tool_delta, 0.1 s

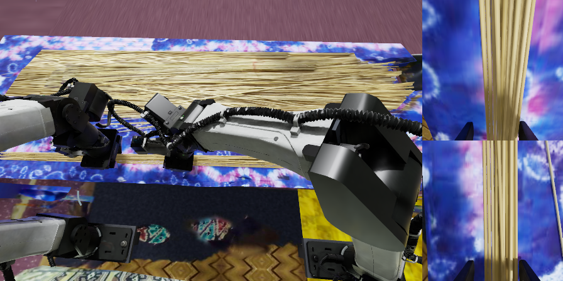R -118 527 186, -37 93 2, 5 0 100, 42. L -286 529 191, -1 100 0, 5 0 100, 41. Camera 542, -3 91 42, 100 3 0

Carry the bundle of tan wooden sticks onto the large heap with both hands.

R496498503500498500494 L500500504500500500495
